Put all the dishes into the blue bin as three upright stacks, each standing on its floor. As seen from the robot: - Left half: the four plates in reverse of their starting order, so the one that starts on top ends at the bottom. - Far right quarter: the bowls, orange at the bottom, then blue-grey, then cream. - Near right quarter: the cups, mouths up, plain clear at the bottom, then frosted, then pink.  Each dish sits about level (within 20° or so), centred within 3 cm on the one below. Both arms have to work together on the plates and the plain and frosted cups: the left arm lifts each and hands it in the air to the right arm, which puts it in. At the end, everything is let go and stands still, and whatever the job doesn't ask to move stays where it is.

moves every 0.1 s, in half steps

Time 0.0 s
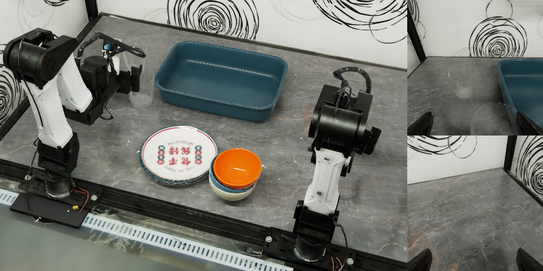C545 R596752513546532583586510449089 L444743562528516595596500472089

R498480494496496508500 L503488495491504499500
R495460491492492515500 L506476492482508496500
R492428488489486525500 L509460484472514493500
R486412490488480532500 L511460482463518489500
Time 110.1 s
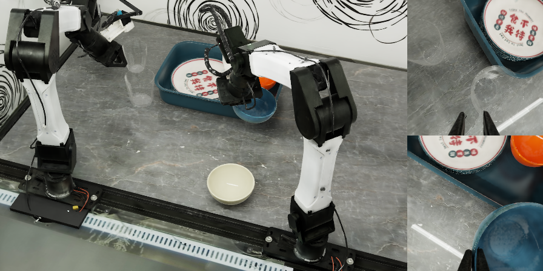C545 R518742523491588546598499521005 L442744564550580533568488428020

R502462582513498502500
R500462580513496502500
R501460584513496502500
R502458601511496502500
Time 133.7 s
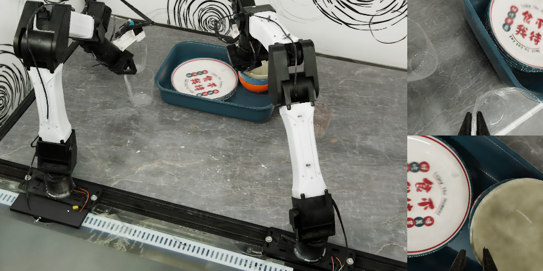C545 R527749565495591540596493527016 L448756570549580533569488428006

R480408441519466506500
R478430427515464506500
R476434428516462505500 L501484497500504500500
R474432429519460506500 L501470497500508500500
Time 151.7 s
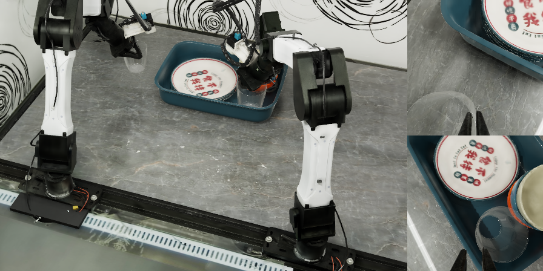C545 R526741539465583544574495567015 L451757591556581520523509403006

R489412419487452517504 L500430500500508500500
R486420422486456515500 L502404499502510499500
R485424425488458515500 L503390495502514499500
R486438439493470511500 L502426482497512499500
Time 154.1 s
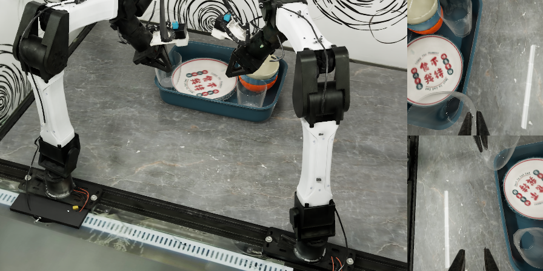C545 R514721524441580514540515590018 L476732542558581499488507401006

L529482444505504496500
L533488428506506498500
L528484444505506496500
L524482447505504496500
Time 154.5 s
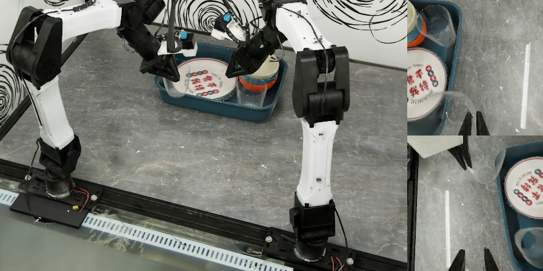C545 R514721523441580513540515590018 L481731532558581496483507402006

L528484446505502496500
L533488430505506496500
L526486445505504496500
L529484454504502494500
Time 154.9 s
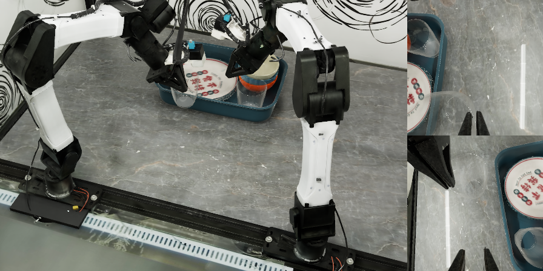C545 R514721523441580513540515590018 L486731521558581493478507403006

L535486454505502496500
L546488442505506496500
L535486454504504494500
L537486473504498494500
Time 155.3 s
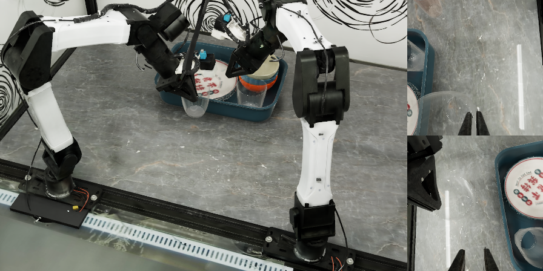C545 R514721523441580513540515590018 L493731512557582489473506404006

L540486487504494494500
L547486488506494494500
L549486490504496494500
L546482499506494494500
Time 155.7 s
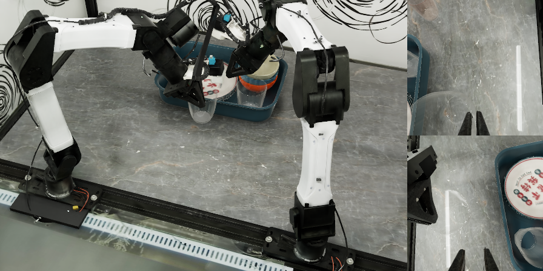C545 R514721523441580513540515590018 L498732508556582490473506404006

L538478506506494492500
L534476507508496491500
L530478509506496492500
L532478508506498492500
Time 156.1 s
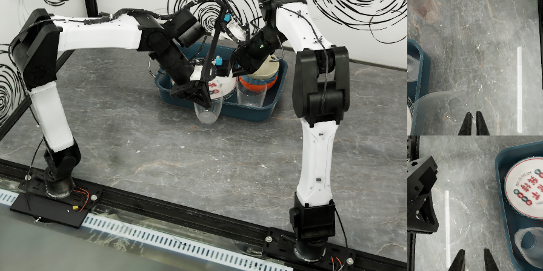C545 R514721523441580513540515590018 L501732508556582490475506403006

L532480506506498492500
L534478506506498492500
L530478507508498491500
L524478509508498491500
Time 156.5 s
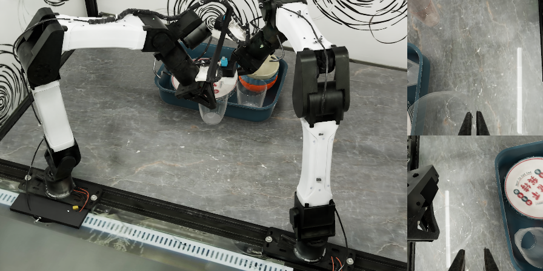C545 R514721523441580513540515590018 L504732507556582491475506403006

L518478509506498492500
L516478509506498492500
L516478509506498492500
L513482508506500492500
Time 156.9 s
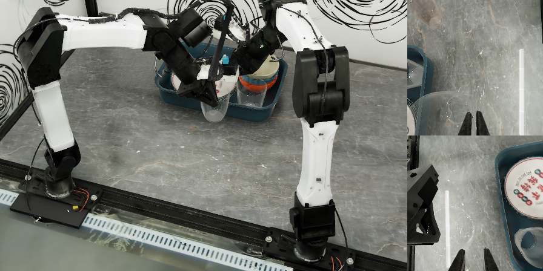C545 R514721523441580513540515590018 L505731508557582492476508403006

L508488506503500495500
L504494501
L502496499
hold
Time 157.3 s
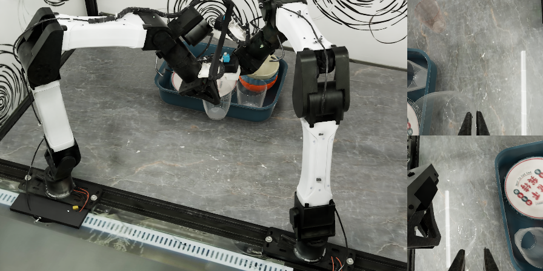C545 R514721523441580513540515590018 L506730508559581493476509403006

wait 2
R491516503
R484530503
R480538503
R483544499
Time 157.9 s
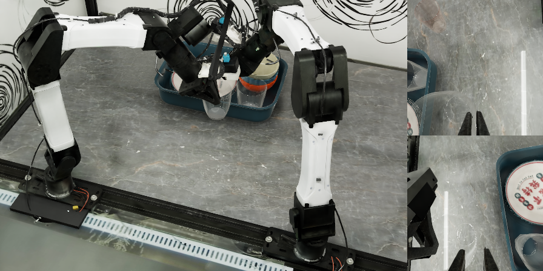C545 R511723524440579513538514591018 L506730508559581493476509403006

R489538504498504501500
R491534505
R494532502
R494528502
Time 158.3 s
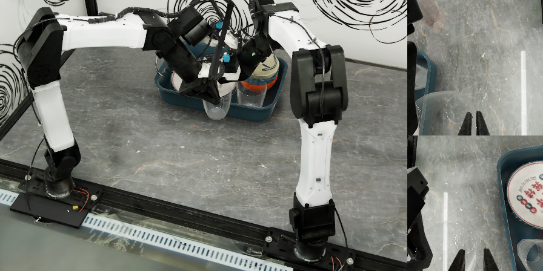C545 R509727525439578514539513591018 L506730508559581493476509403006

R494526500
R494528500
R496528499497504497500
R499526498494504496500
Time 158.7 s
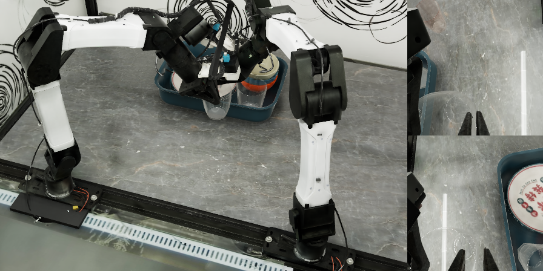C545 R507728525439578515538513591018 L506730508559581493476509403006

R503524497494504496500
R505522496494504496500
R507518496495504497500
R507518496495504497495
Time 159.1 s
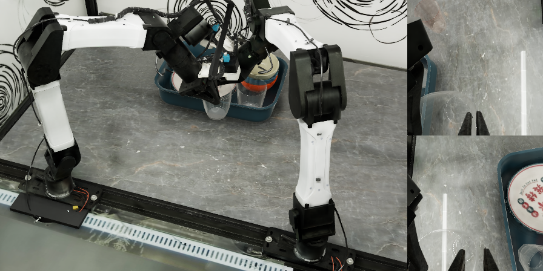C545 R507729525439578515539513591018 L506730508559581493476509403006

R507518496494504496495
R507516496497502497493
R506510498497502497494
R504506499499500498495
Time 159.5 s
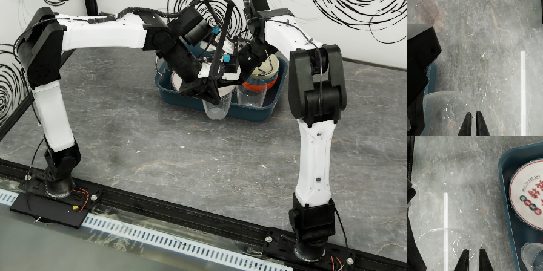C545 R507730525440579514540514591010 L506730508559581493477509403006

R504504499499500498495
R504504499499500498495
R503502497499498498495
R503502495500496500495
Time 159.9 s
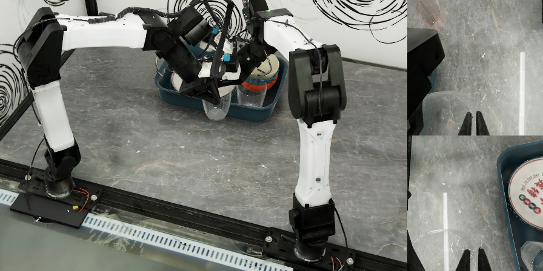C545 R507731525441579515541514590008 L506729508559581493478508403006

R503502495500496500495
R501500496500496500506
R501500496
R501500496
R501500496
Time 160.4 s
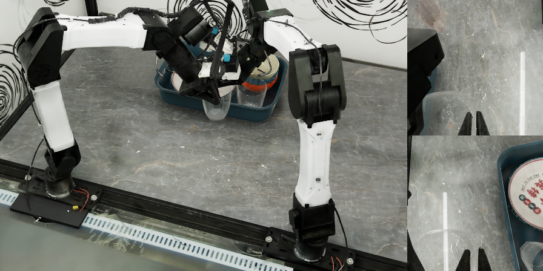C545 R507731525441579515541514590008 L506729508559581493477508403006

R501500496
R501500496
R501500496
hold
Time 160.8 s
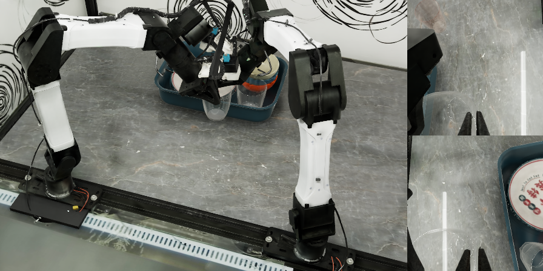C545 R507731525441579514540513591008 L506729508559581493476509403006

hold
hold
L498500501500500500514
L498500501500500500512
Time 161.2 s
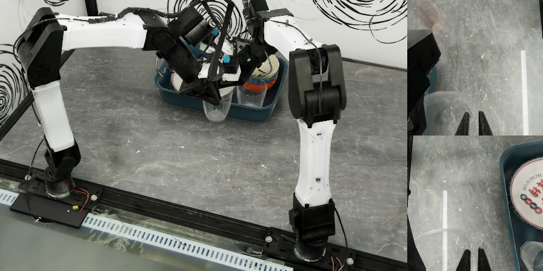C545 R508731524441580513538514591007 L506729508559580493473511404014

L499500503498496501507
R492494509501504504500 L498500501496492501500
R492494509501504504500 L498500501496492501500
R492494509503504503500 L498500501496492501500
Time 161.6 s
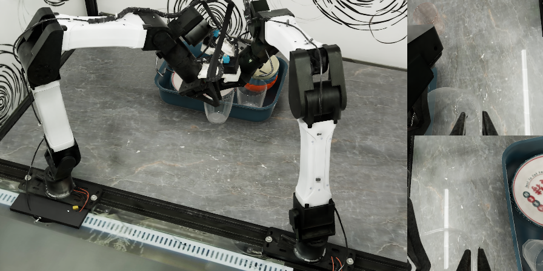C545 R508732523441580512538515591007 L506729508559580493473511404018

R493494511503504503500 L482478504496492501500
R495494510 L468454505498494501500
R498496507 L455430505
R499498504 L450416508
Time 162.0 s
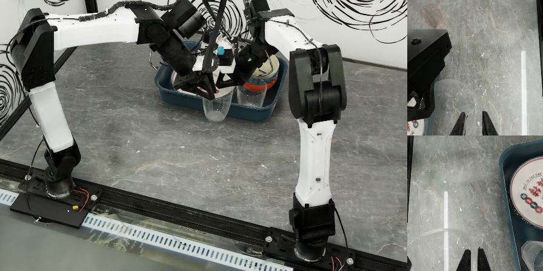C545 R508731525441579513539514591007 L502722509560580494477511403018

L453430505
L439464506493494504500
L424494511490486508500
L426506512490484508500
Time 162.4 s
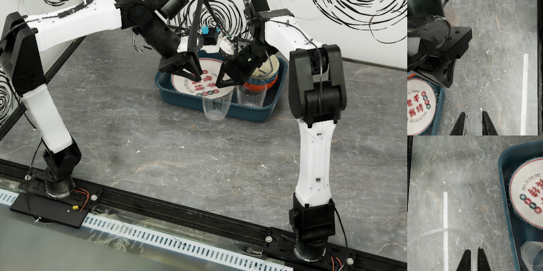C545 R508731525440579514540514591007 L493713512562579499484511402018

R506498504500506500500 L423522516487480506500
R514498510500512500500 L425536517485476505500
R518496515500516500500 L419548523483472506500
R515494514502514499500 L448536514487480504500
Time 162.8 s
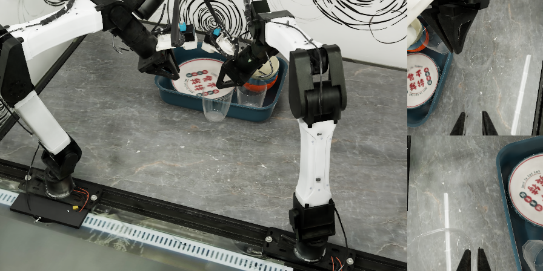C545 R508732525440579515543516589007 L480716517560580505498508400018

R524488521504520499500 L450532515488480502500
R535488528503528497500 L445534519487478500500
R541484533505534496500 L434540522485472501500
R550480540505542496500 L442532522487474500500
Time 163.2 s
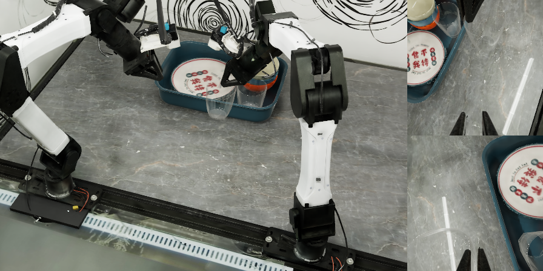C545 R512733529442579520553518582007 L470720521559580511512504401018

R556476547507548496500 L456528515487480500500
R562468551509554495500 L475524506489490499500
R565466554509556495500 L489520498489496499500
R565466556509558495500 L499516492492500501500
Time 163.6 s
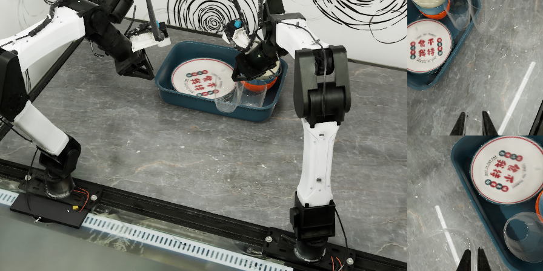C545 R520733535450581531572519567007 L466721523558580514519503402018

R565466556511558494500 L501514491492502501500
R566466558511558494500 L499514492492502501500
R568464557511560494500 L499516492492502501500
R569462559511560494500 L500514494494502500500
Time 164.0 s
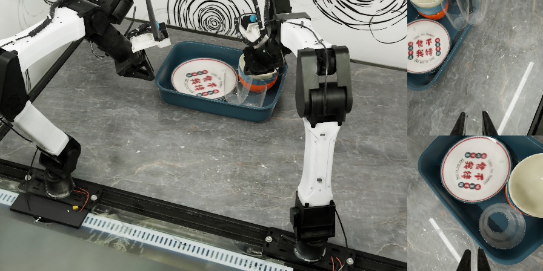C545 R528733541461582542587518545007 L466722522559580512519501402018

R570460563513560494500 L499512496
R563464561513560494500 L500506500
R558470560515558493500
R547494552513544494500
